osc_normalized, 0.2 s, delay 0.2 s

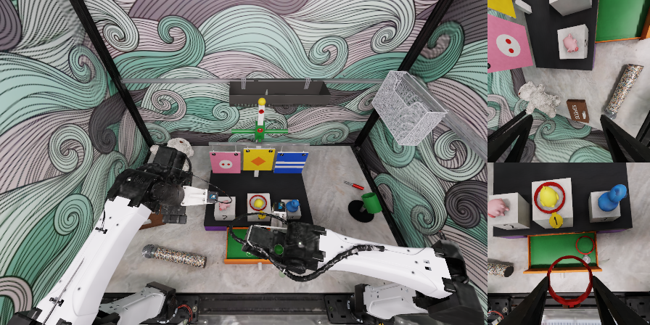R 161 -32 171, 48 3 -88, -5 -100 -6, 65. L 259 237 249, 42 -6 -91, -91 4 -42, 96. Camera -55 59 792, 65 0 -76, 0 -100 0

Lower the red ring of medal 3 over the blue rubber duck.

[0.279, -0.095, -0.011, 0.005, -0.007, -0.010, -0.21, 0.000, 0.000, 0.000, 0.000, 0.000, 0.000, -1.00]
